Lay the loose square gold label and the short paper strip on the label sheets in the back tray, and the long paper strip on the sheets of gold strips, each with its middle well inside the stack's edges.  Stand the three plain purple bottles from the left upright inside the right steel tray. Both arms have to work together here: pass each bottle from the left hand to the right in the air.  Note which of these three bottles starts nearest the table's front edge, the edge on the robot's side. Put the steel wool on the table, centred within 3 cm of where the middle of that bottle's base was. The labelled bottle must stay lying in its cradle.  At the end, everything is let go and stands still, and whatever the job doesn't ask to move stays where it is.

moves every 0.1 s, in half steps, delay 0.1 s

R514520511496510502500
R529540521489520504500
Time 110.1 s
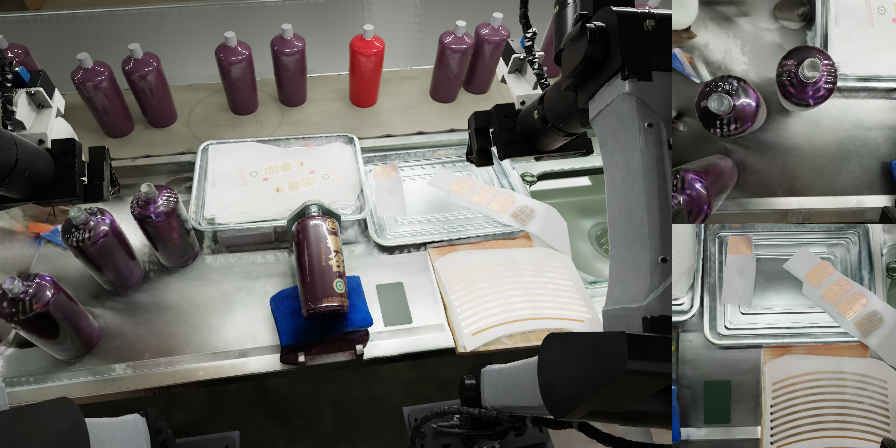C553 R555603354496588547599498513093 L419602337496588547599499511093

R542558531485528507493
R550566537484532505493
R549566538485534507495
R552560538488534506500
R552560538489536504492
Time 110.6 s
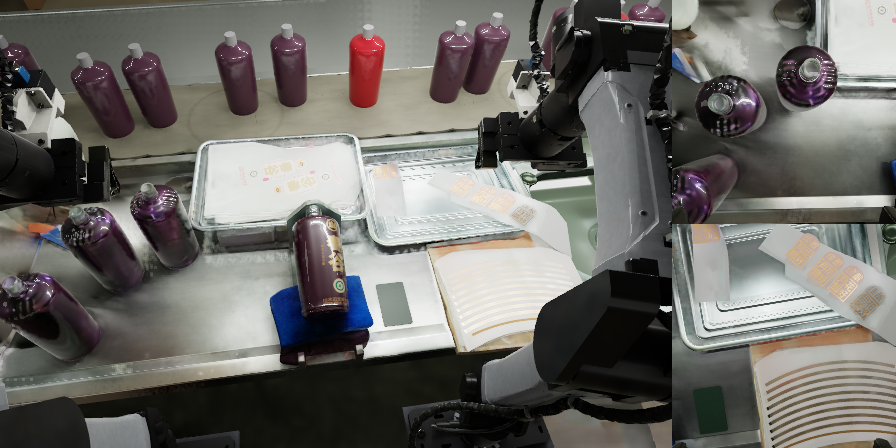C553 R562614360498593537600503497086 L419602337496588547599499511093

R552562538486536505492
R550564537486536505495
R553564536486536505500
R552564534486536505492
R553564532485536504492
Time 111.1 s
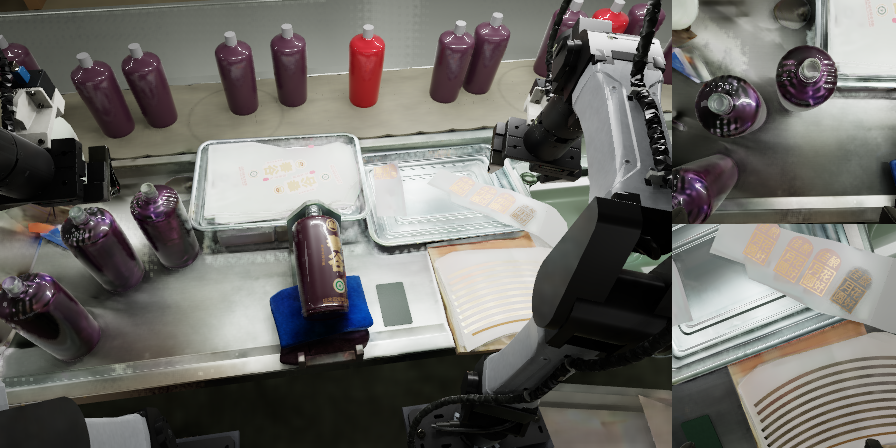C553 R571626367501596528597506477077 L419602337496588547599499511093

R553564532485536504495
R552560534485536504500
R554554535488536503492
R556552536489536502492
R555554533488536503500
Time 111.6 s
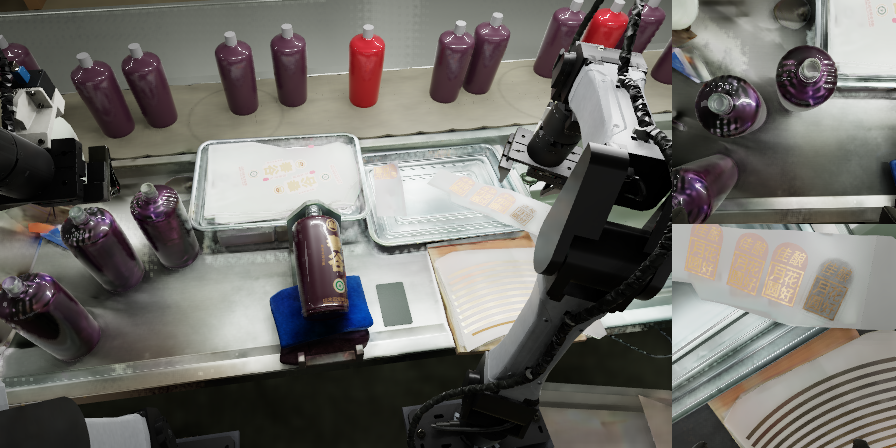C553 R580640373501599516590506457066 L419602337496588547599499511093

R555556533486538502500
R539536521489528502500
R534534518489526502500
R532530514489524502500
R533532512489524502500
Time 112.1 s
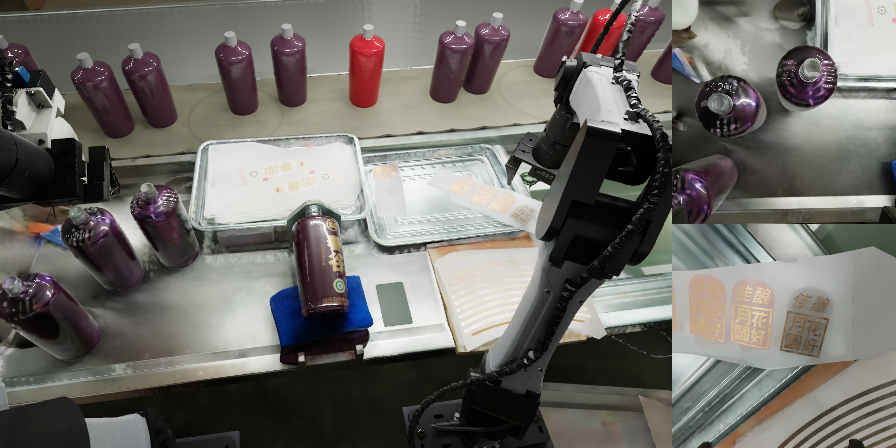C553 R588649380501600509581505441064 L419602337496588547599499511093

R526528499487518501500
R521524495487516501488
R520518497489514502488
R521518498489514502494
R519522491488512503500
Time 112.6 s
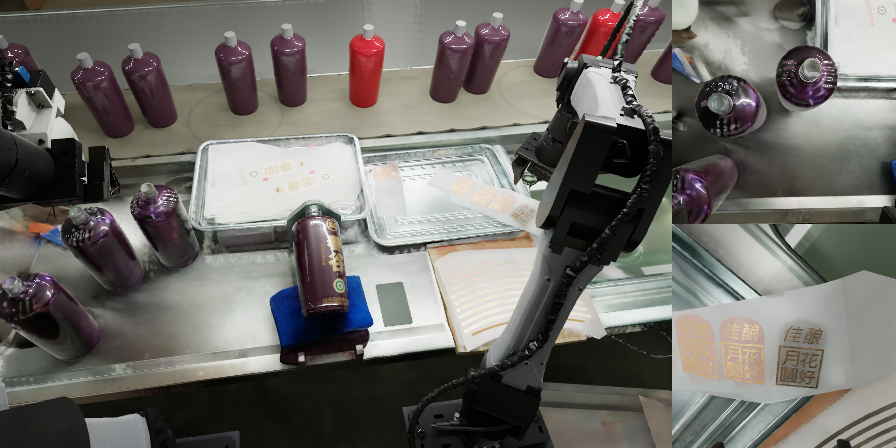C553 R592654384501600507575504434052 L419602337496588547599499511093

R516522489486512502500
R514520491489512502500
R513518492489512502500
R514516491489510502500
R513512489489508502500
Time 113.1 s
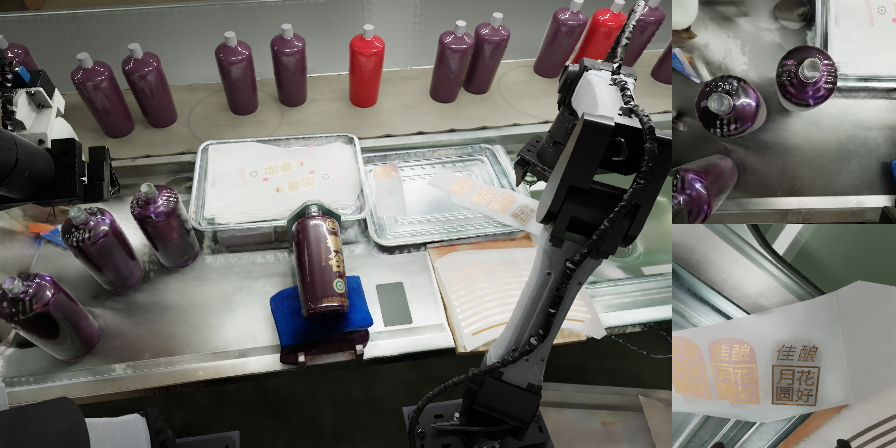C553 R594657385500600504571503430052 L419602337496588547599499511093

R508510486490506500500
R505506484490504500500
R505506484490504500500
R505506484490504500500
R505506484492504501500
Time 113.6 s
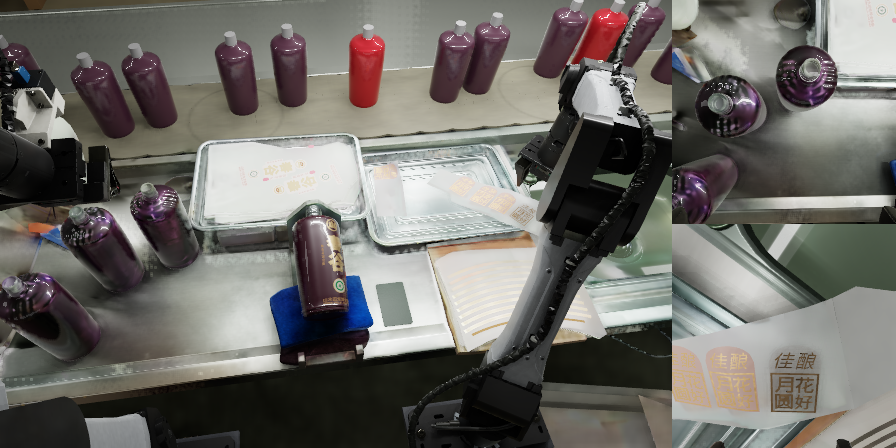C553 R595658385500600504570503429052 L419602337496588547599499511093

R503506485492502501500
R503504490
R502502494
hold
hold
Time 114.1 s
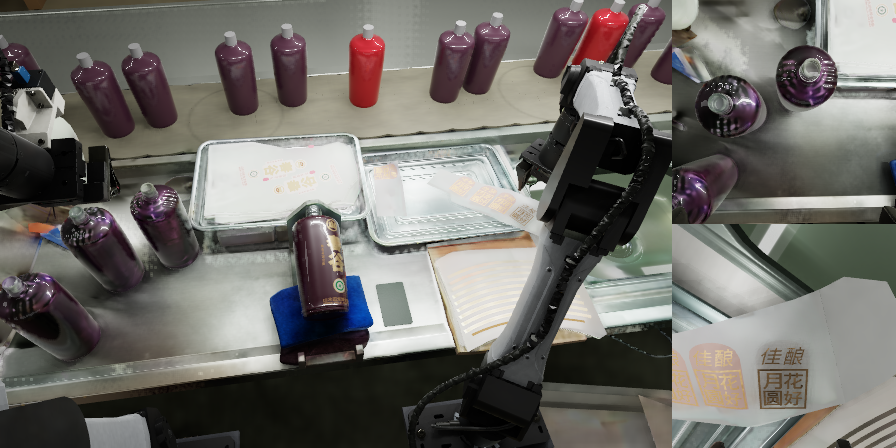C553 R595659383500600499569500428052 L419602337496588547599499511093

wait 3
R499516502
R499532502
R496548502
R496554502
R498542506
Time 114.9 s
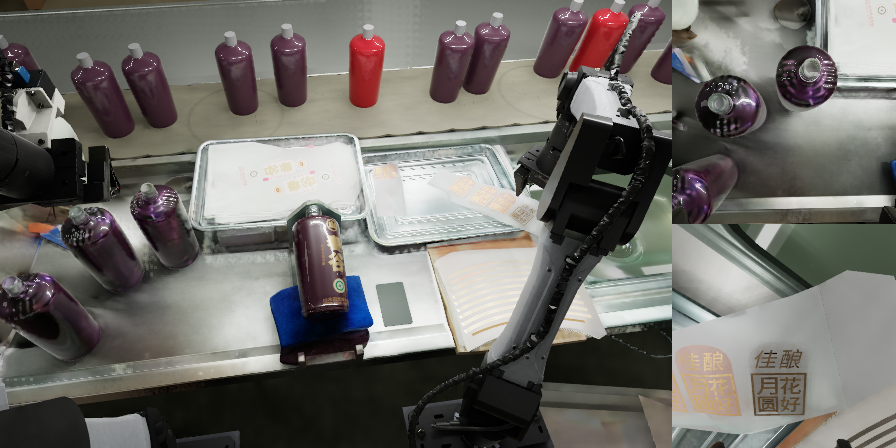C553 R595662382499600498569499428052 L419602337496588547599499511093

R498538509
R498536509506500499500
R495536506
R496528505
R497522508
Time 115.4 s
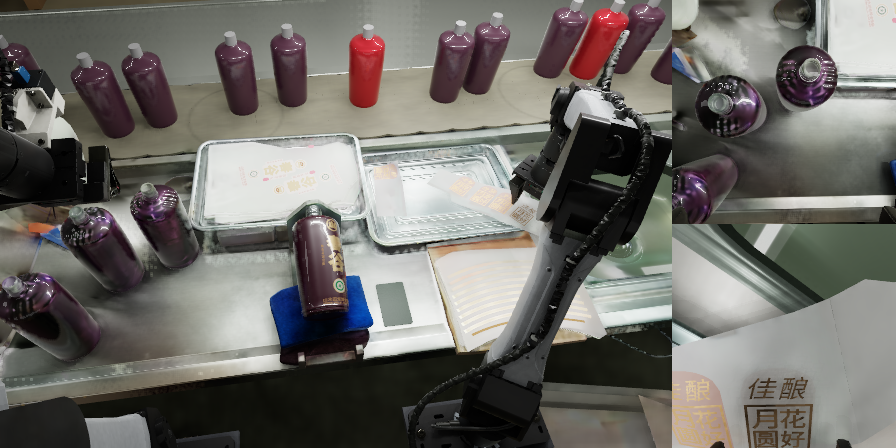C553 R595668382499600499569500428052 L419602337496588547599499511093

R497524508
R495528504
R494532501
R494526501
R494520501
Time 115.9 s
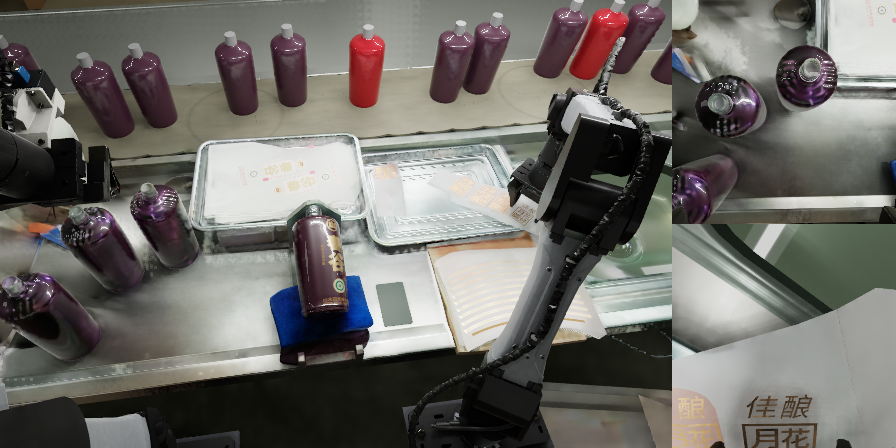C553 R595671383500600500569500428052 L419602337496588547599499511093

R493514502
R494512501
R493512500
R493512500
R493510500
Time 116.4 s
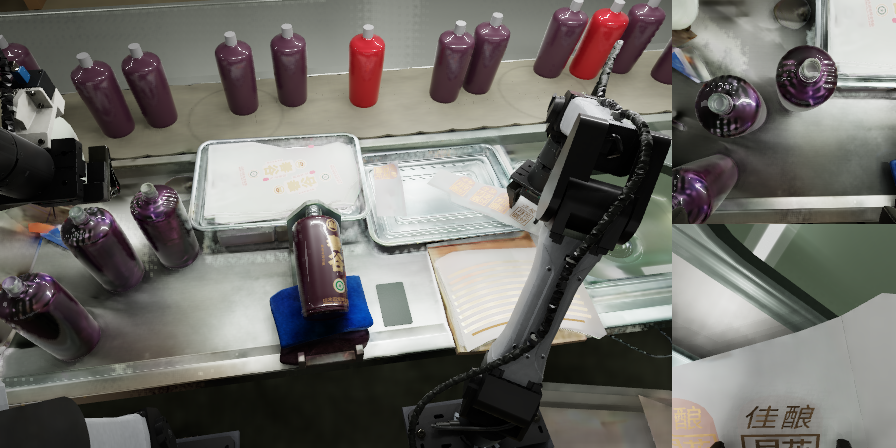C553 R595672383500600500569500428052 L419602337496588547599499511093

R494506501
R494506501
R497506500
R497504500
R497504500
R497504500
R498504499
R498504499
R498504499
R497504500
R498504499
R498504499
R498504499499500502495
R497504500499500502495
R497504500499500502495
R498504499499500502495
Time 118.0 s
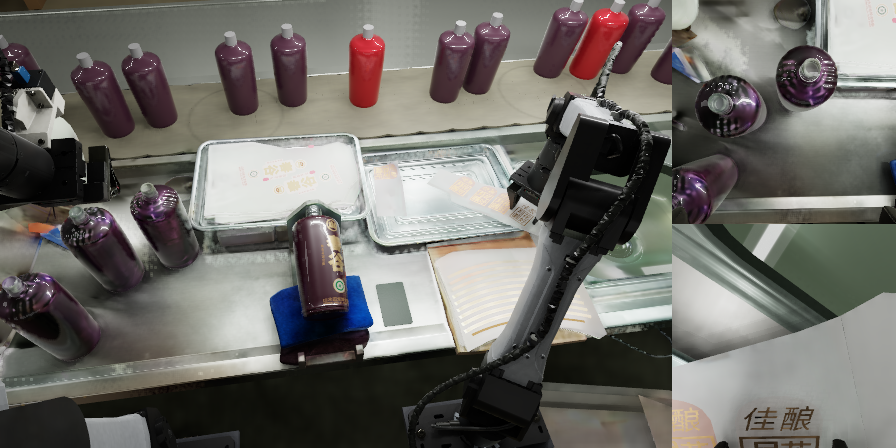C553 R595672383500600500569500428048 L419602337496588547599499511093

R498504499499500502495
R498504499500500500495
R498504499500500500495
R498504499499500502495
R498504499499500502495
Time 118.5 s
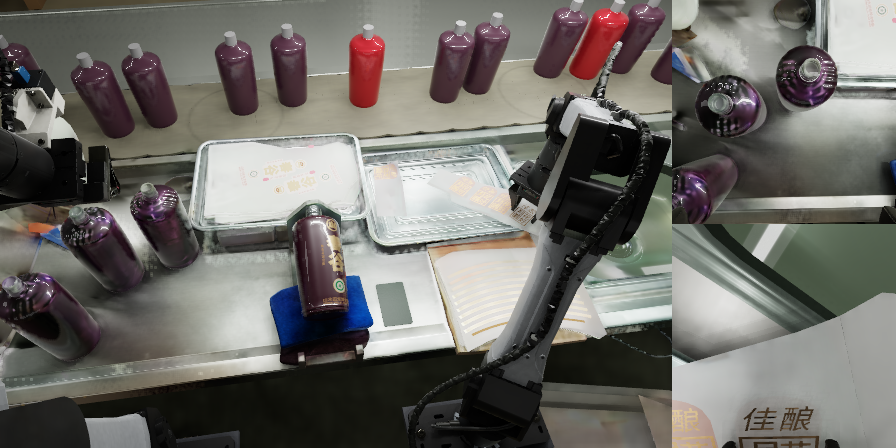C553 R595672383500600500569500427041 L419602337496588547599499511093

R498504499499500502495
R498506499499500502495
R498504499499500502495
R497504500499500502495
R497504500499500502495
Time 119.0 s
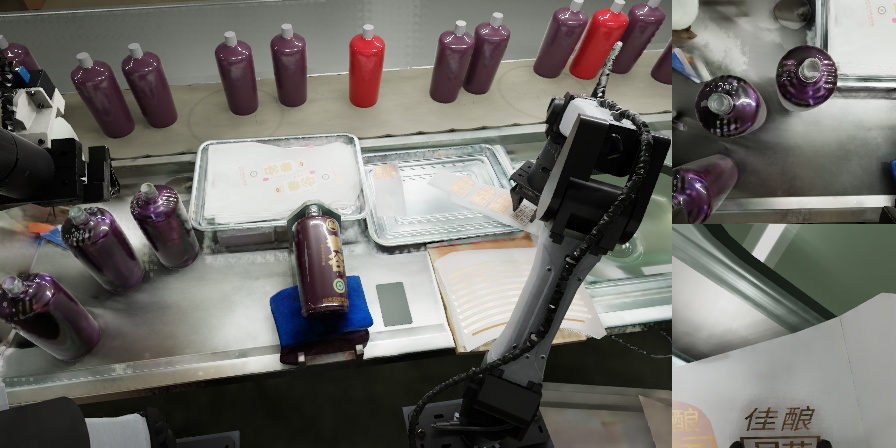C553 R595672383500600500569500427035 L419602337496588547599499511093

R497504500499500502495
R498504499499500502509
R498486499
R497468500
R490448500
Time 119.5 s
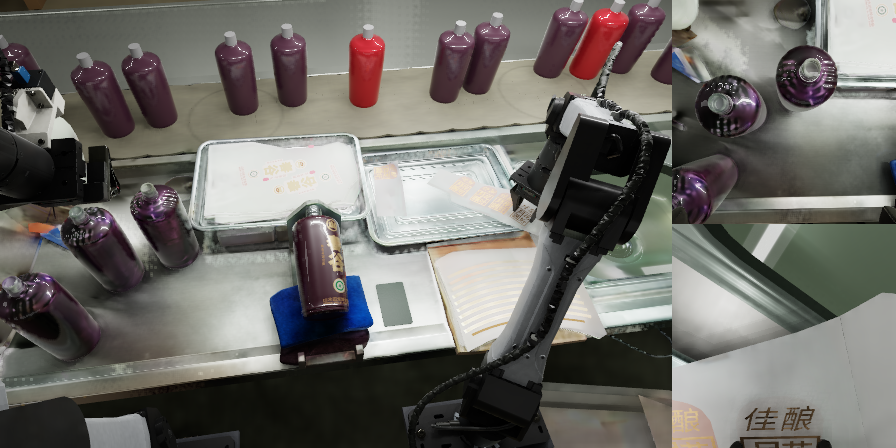C553 R595672383500600500569500427035 L419602337496588547599499511093

R483426503
R470406503
R455394504
R460410500
R474426495
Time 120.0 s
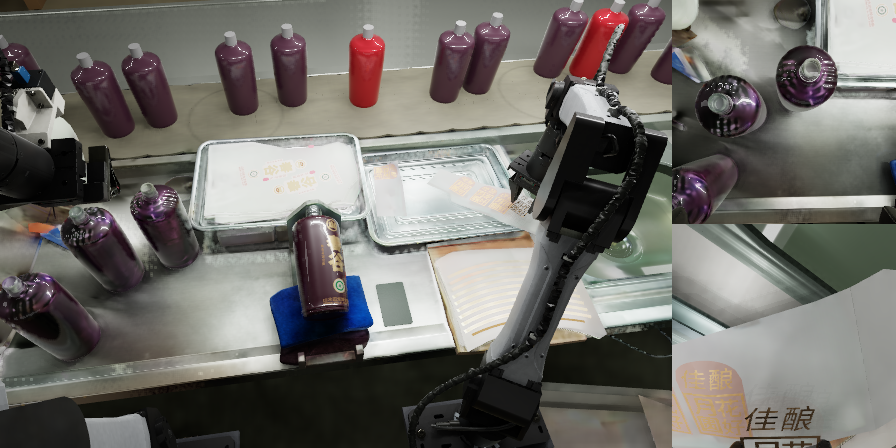C553 R591666384498600498568500427035 L419602337496588547599499511093

R492436494506500495500
R500438497509500494500
R503438500510500493500
R504438501510500493500
R504444501509500494500
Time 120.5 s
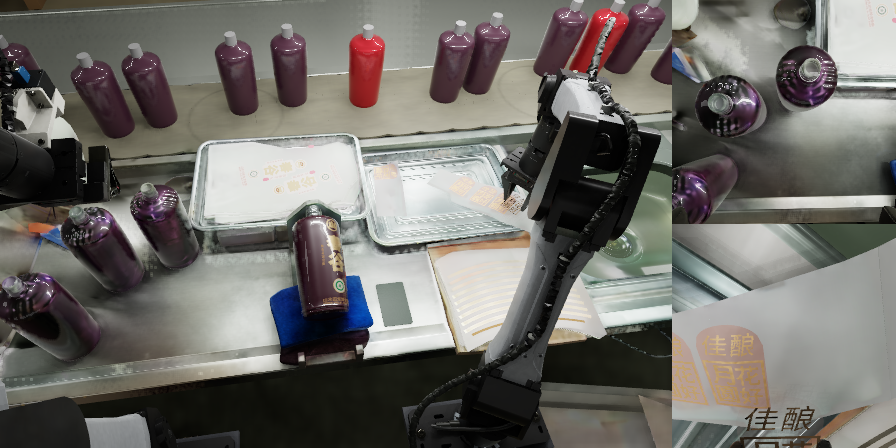C553 R588663383497600496569499427035 L419602337496588547599499511093

R506460502506500495500
R504484501
hold
R501508498
R503508500
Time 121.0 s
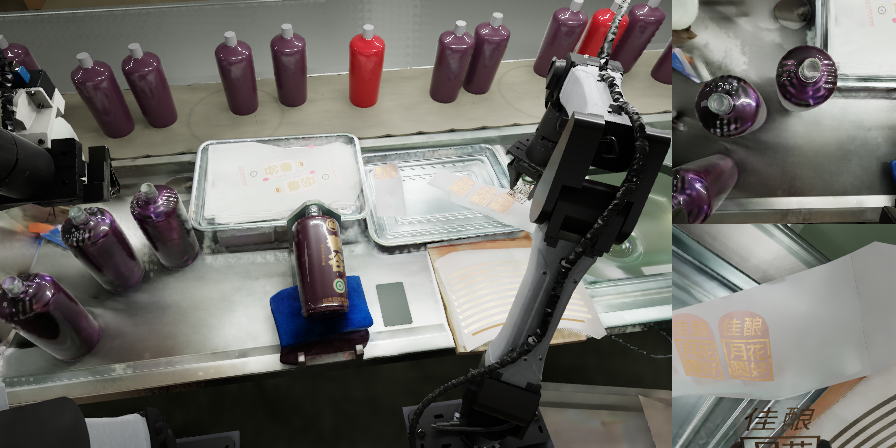C553 R588656384499600500569501427035 L419602337496588547599499511093

R502508501
R502508501
R499508502
R500508503
R500508503
R502506501
R500506503
R472502504500490500500
R444498506500482500500
R421494506500474500500
R406488506500468500500
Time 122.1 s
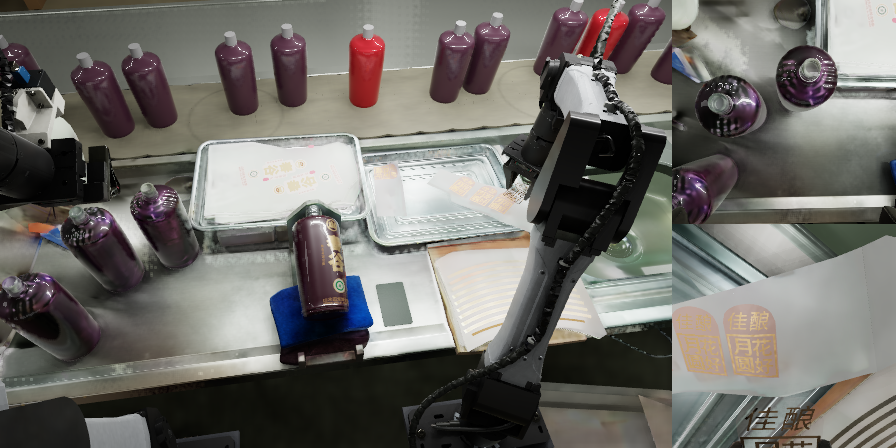C553 R585657384500600499571500430035 L419602337496588547599499511093

R409476505503468500500
R415468504506468499500
R417464501507468500500
R415464497504466501500
R414466496504466501500
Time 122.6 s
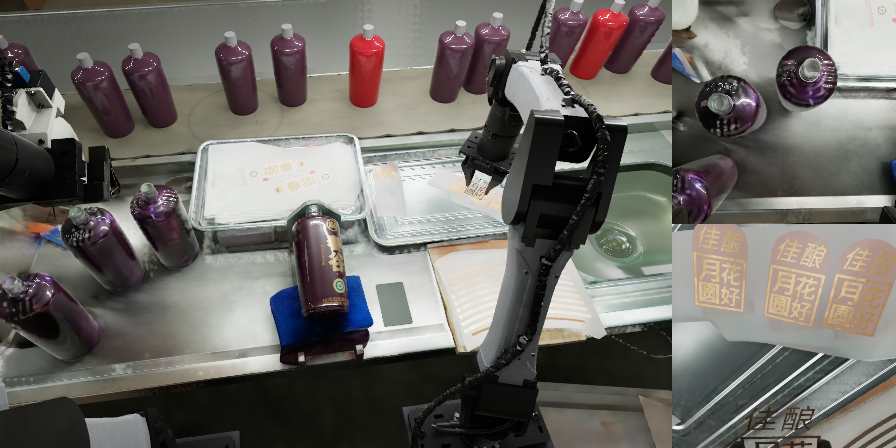C553 R567656387500600499584499446035 L419602337496588547599499511093

R412468495502464501500
R412466498503464500500
R414464499504464501500
R416466500504464501500
R417472498502462501500
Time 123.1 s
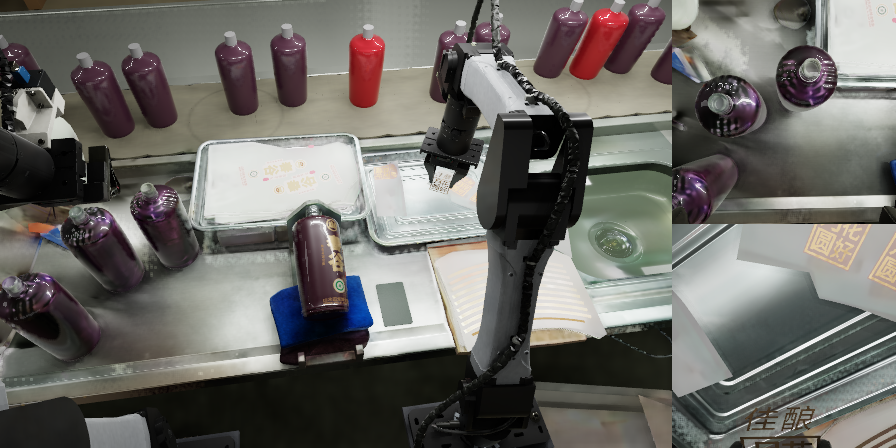C553 R548654388500600499594500465035 L419602337496588547599499511093

R416474500500462500500
R416482500498460499500
R415496497498466499500
R418502494498470499500
R419500495503476500500
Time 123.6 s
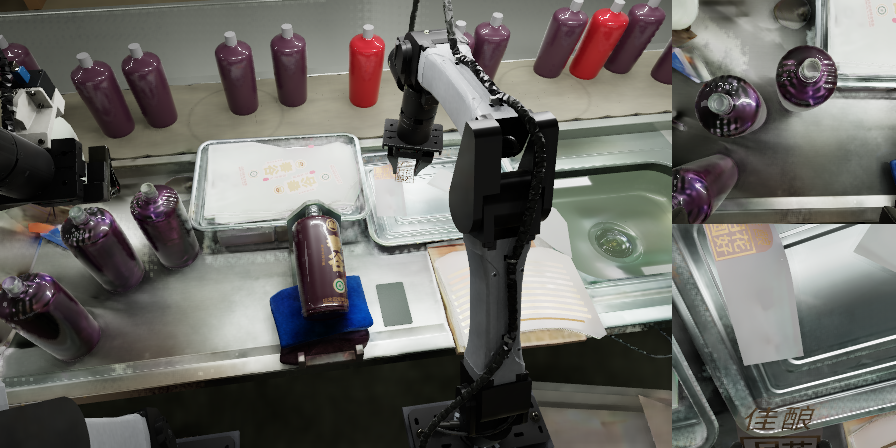C553 R531649390500600503599501487035 L419602337496588547599499511093

R417496501506480499500
R416496503509482502500
R415498507510486500500
R415502507512488501500
R413502513513488502500
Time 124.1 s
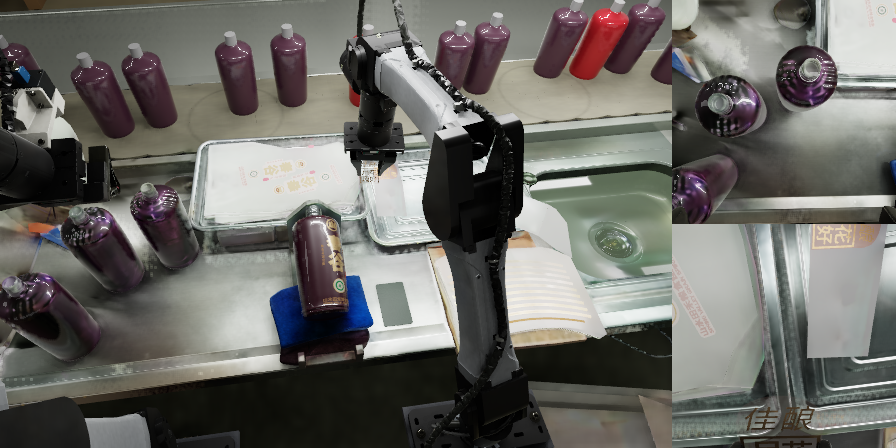C553 R514648389499600506600501501035 L419602337496588547599499511093

R412504515513488502500
R413502518516486502500
R413504518516486502500
R412504515518486503500
R411504516518486503500
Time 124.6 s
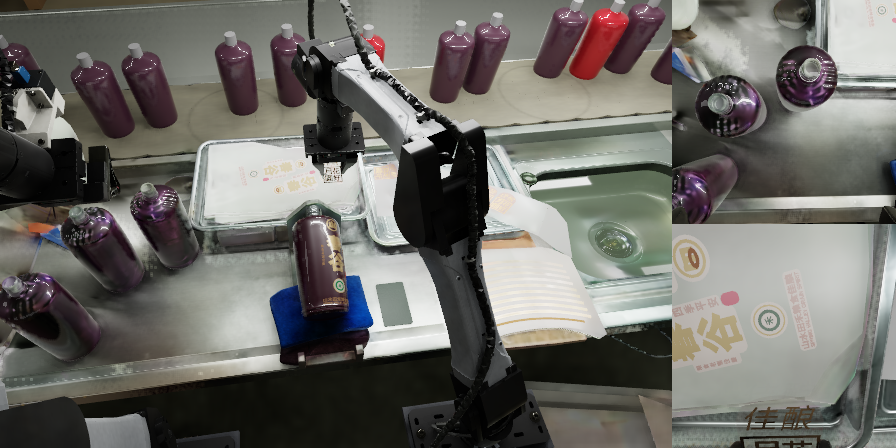C553 R496649390497599514599501512035 L419602337496588547599499511093

R411506516518486503500
R409506520518486503500
R410506518518486503500
R411508516518486503500
R416508513519486501500
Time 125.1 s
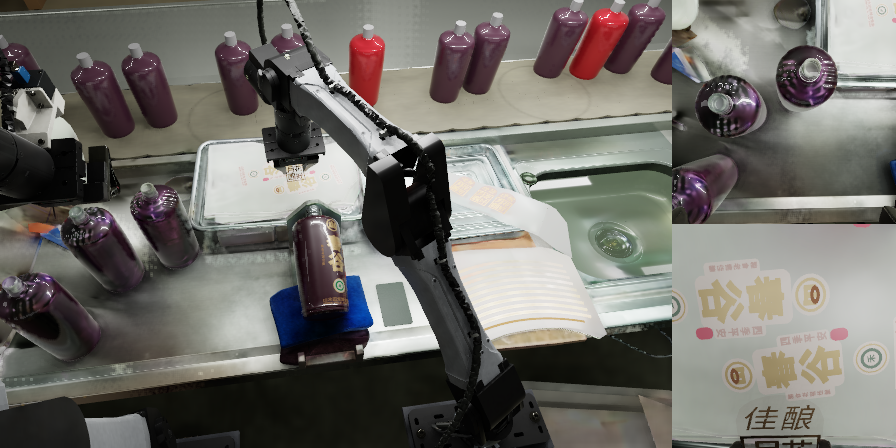C553 R478650392493597523597501522035 L419602337496588547599499511093

R443506510514490501500
R453516510510492500500
R459522512509494502500
R466522512509494502500
R475530507506496499500
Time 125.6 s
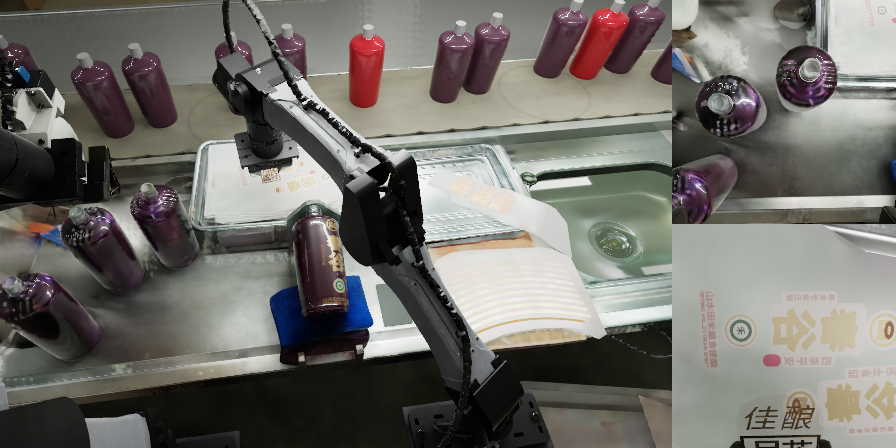C553 R467652393491595529596500528035 L419602337496588547599499511093

R475530504504496501500
R476530505
R481524506
R482522507
R485522507
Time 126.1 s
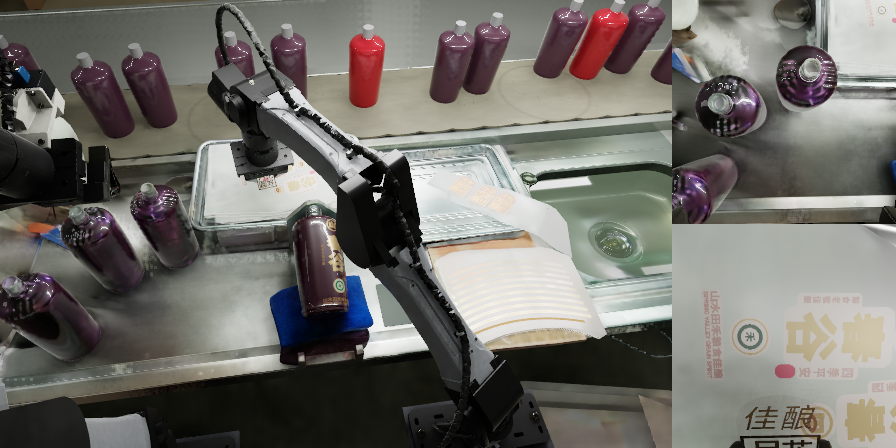C553 R465656393491595530596500529035 L419602337496588547599499511093

R485528504
R486532502
R484526505
R484518505
R486512505
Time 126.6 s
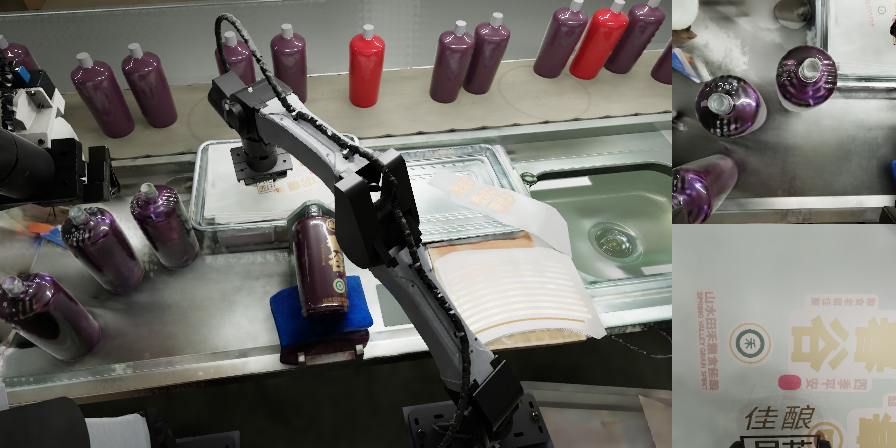C553 R464660394491595530596499530035 L419602337496588547599499511093

R488510503
R489510502
R490510500
R493510500
R496508499
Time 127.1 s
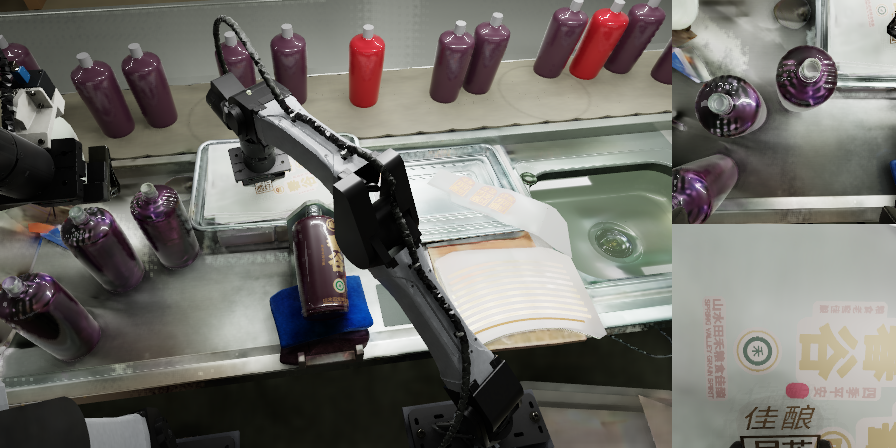C553 R463661394491595531595500530035 L419602337496588547599499511093

hold
hold
hold
hold
hold
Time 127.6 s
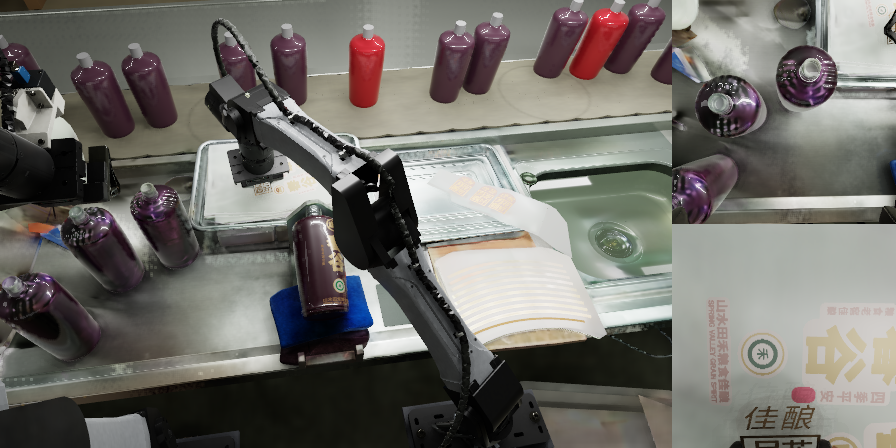C553 R463662394490595531595500530035 L419602337496588547599499511093

R503500500500500500515
R503500500500500500515
R502498501500500500509
R499490502
R498488503
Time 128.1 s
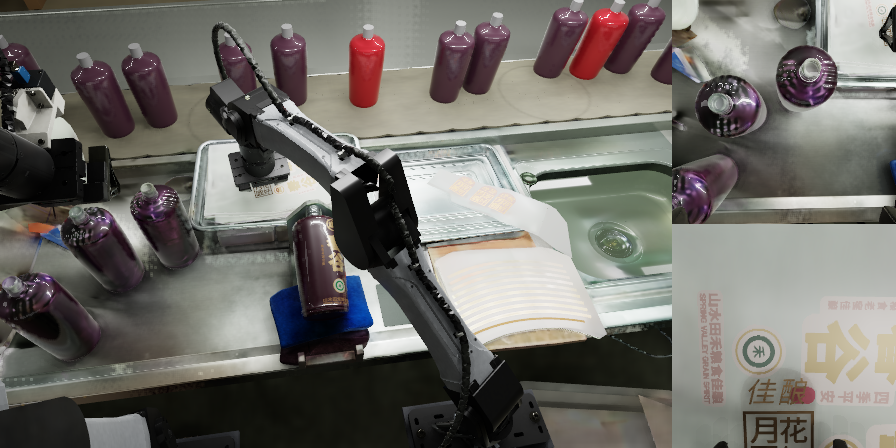C553 R463663394491595530595499530049 L419602337496588547599499511093

R498488503
R515450503506496502500
R535416503510494503500
R559408501507488500500
R572398503506484502500
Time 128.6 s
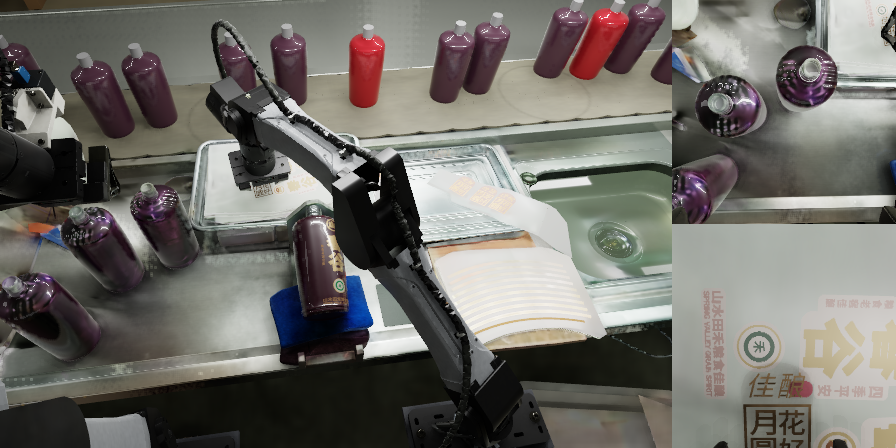C553 R464660393491595531595499532049 L419602337496588547599499511093

R587418510502482501508
R594452504494480498508
R594482494488478493500
R586492491486474495500
R584488487486474495508
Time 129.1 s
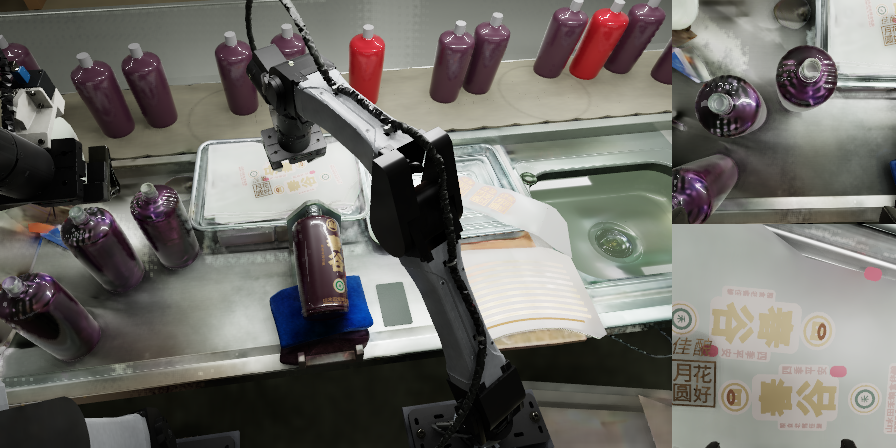C553 R481651396491595530592497538057 L419602337496588547599499511093

R585480486488474496508
R587474487490474497500
R586474484488474499500
R586478484488474499508
R586482484487474498508
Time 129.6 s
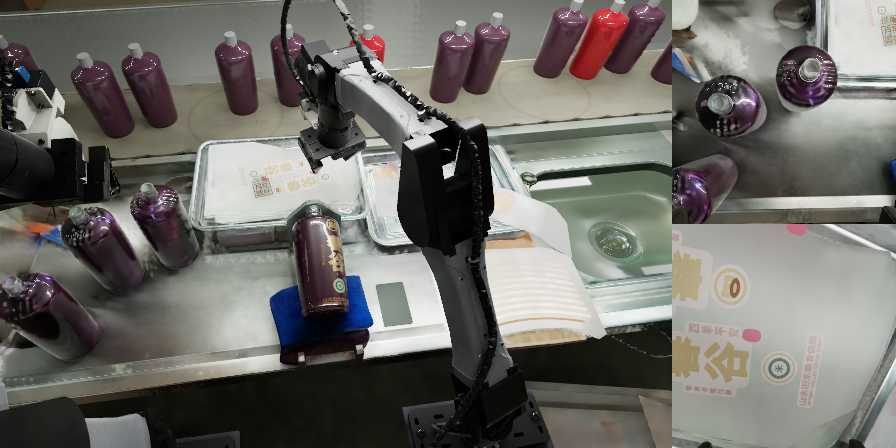C553 R499651397494597523587495548066 L419602337496588547599499511093

R586484481485472497505
R584484480485472497500
R584484477485472497508
R584482477486474499508
R584482477486474499500
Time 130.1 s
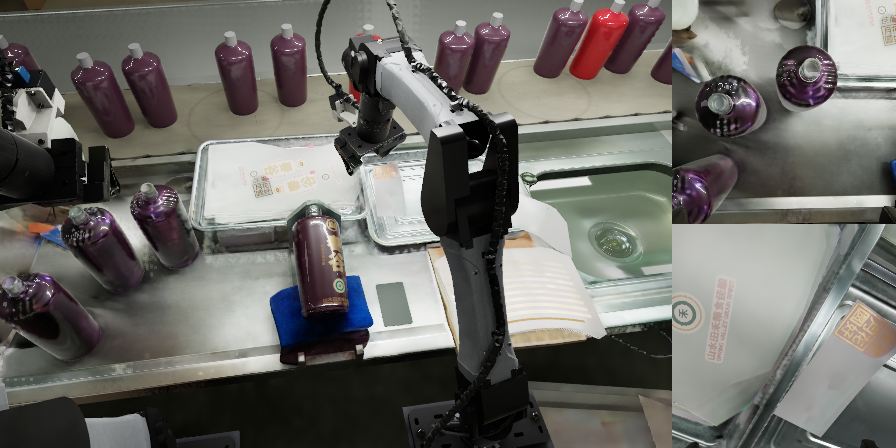C553 R516652398496599515581494558077 L419602337496588547599499511093

R584482477486474499500
R583484479486474499508
R580486482486472499508
R579494484486472499500
R580506482482474497500
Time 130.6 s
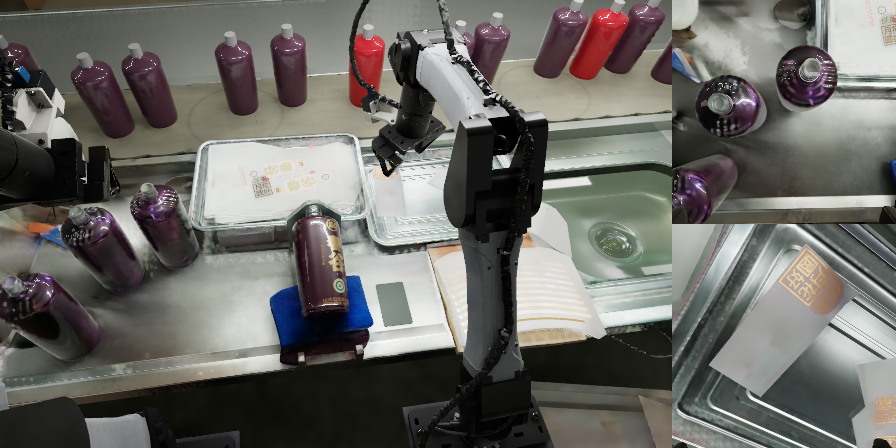C553 R534650398499600509574494567086 L419602337496588547599499511093

R580520479482474497507
R581530481481474496507
R581534481486476495500
R583538482491476496500
R583544482494476498500
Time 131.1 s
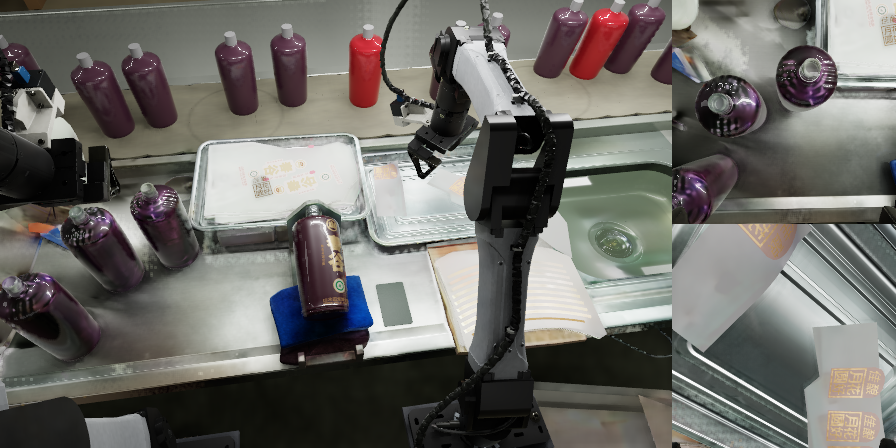C553 R550653398501600505566495575092 L419602337496588547599499511093

R582534491500476497500
R574522497507478498500
R562512501508480499500
R550506500508480499500
R530492500509484502500
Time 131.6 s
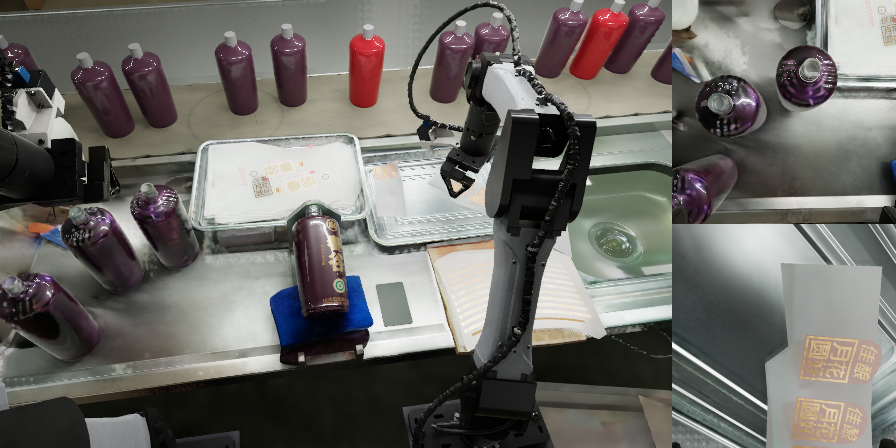C553 R566663396505600503558495581092 L419602337496588547599499511093

R524490498507486500500
R521490495506490502500
R522490494506490502500
R523490492504492501500
R522488491503494502500
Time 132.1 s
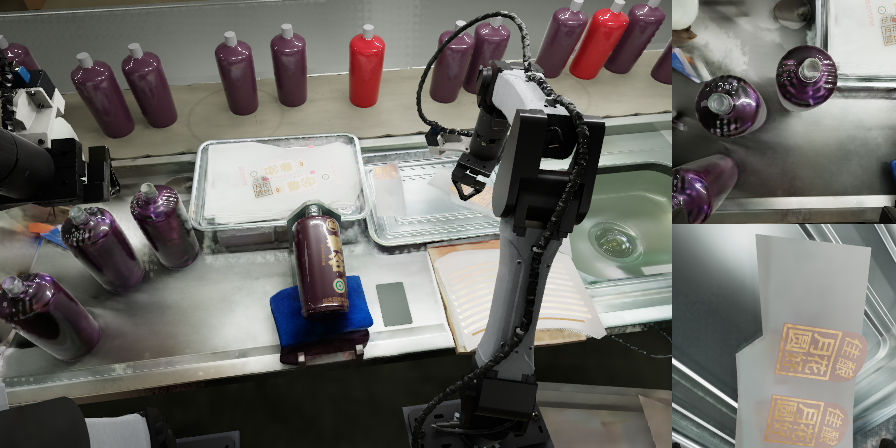C553 R571665397505600506553492584092 L419602337496588547599499511093

R519486491503494502500
R517490490503494502500
R517492487503494502500
R509490487
R506484489
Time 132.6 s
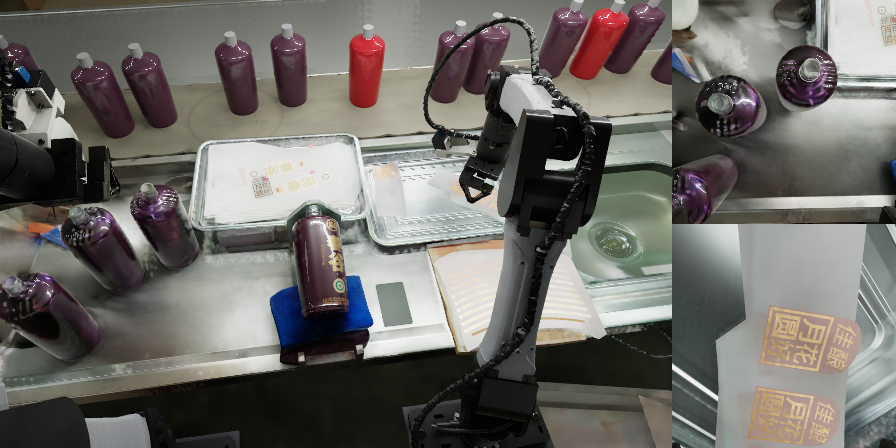C553 R575667397506600507551491585092 L419602337496588547599499511093

R502478491
R501478488
R501478488
R499478487
R500480490
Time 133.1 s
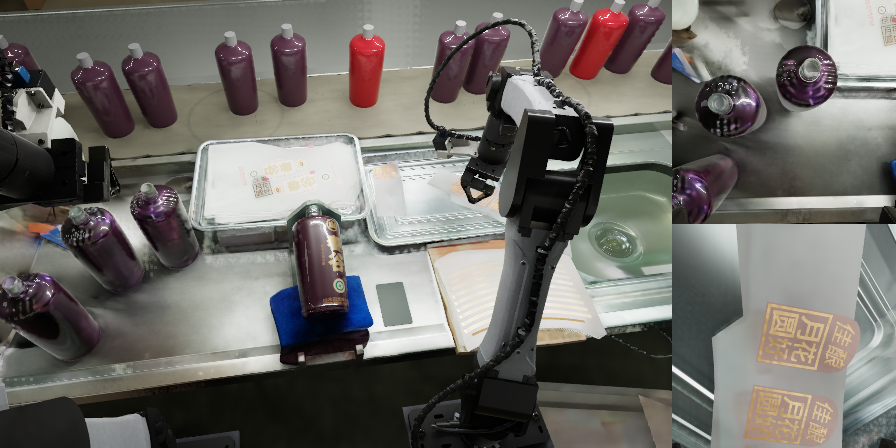C553 R575667397506599508550490586092 L419602337496588547599499511093

R499490492
R496500492
R493506492495500504500
R495506494
R495506496
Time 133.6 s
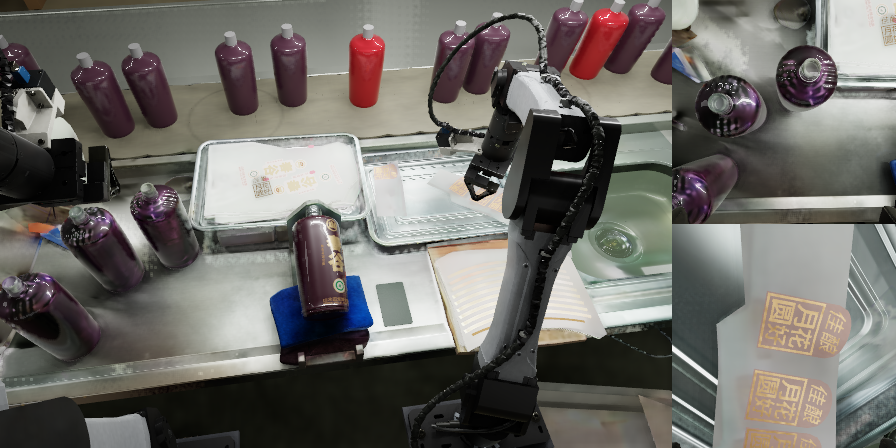C553 R575664397506599509550489586092 L419602337496588547599499511093

R497504500
R499504502
R499504502
R499504504
R499504504
R499504504
R500504503
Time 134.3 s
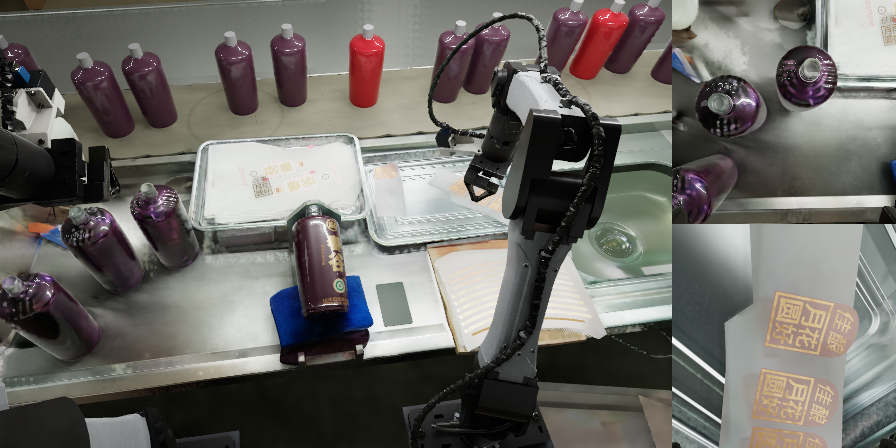C553 R575664396505600508550490586092 L419602337496588547599499511093

R499506502
R500506500
R500506500
R500520503
R500532503
R501542506
R500548503
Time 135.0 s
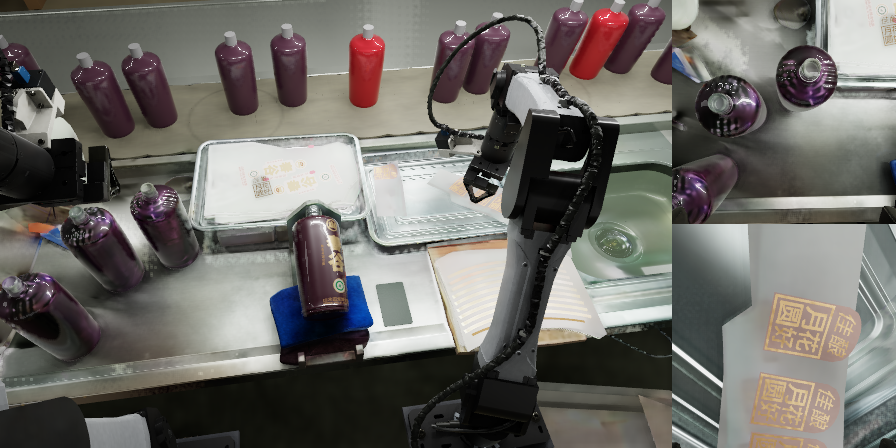C553 R575666396505600508550491586092 L419602337496588547599499511093

R500540503
R500536503
R501530506
R500532503
R500530500
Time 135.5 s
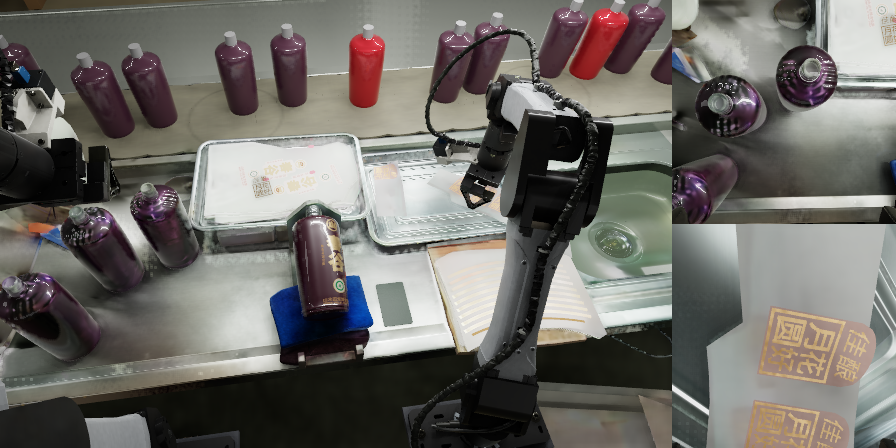C553 R575671397505600508550491586092 L419602337496588547599499511093

R501526498497502500500
R501520498496502502500
R502516501495502504500
R501510506
R499504504495500504500
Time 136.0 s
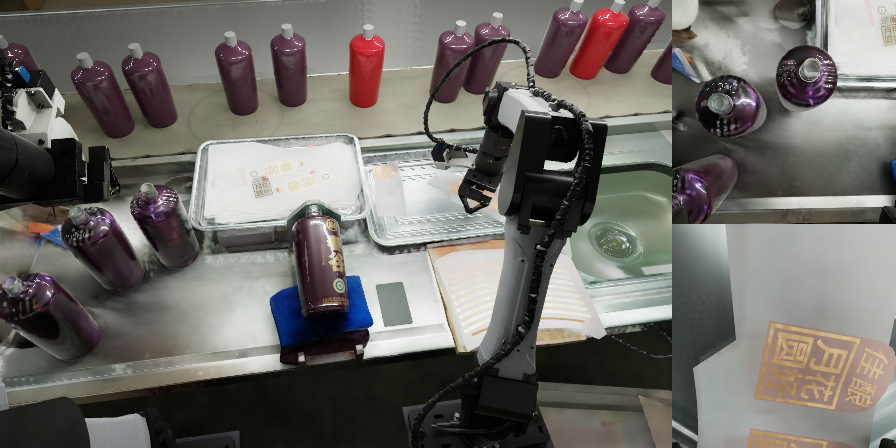C553 R575675398504600506550492586092 L419602337496588547599499511093

R501504498494500505500
R501506496491500506500
R502510491491502506500
R503510490489502504500
R504508491489502504500
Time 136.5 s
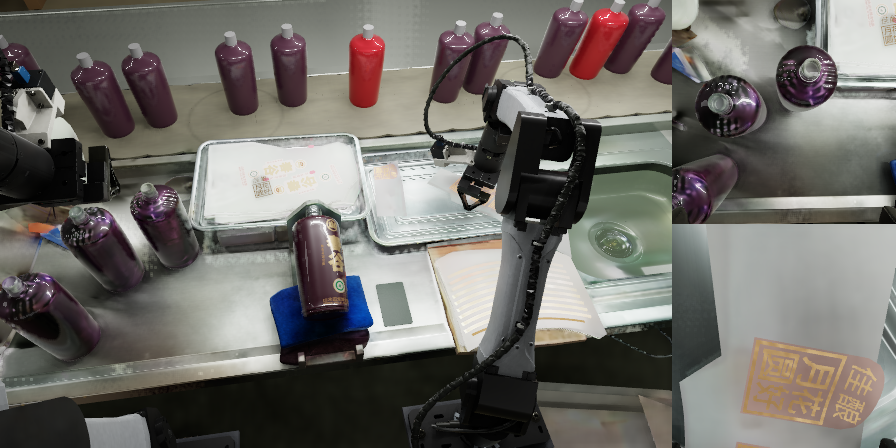C553 R575676400502600504550495586092 L419602337496588547599499511093

R506506492492502504500
R506504489494500505500
R505502486495500504500
R503502490
R503502492
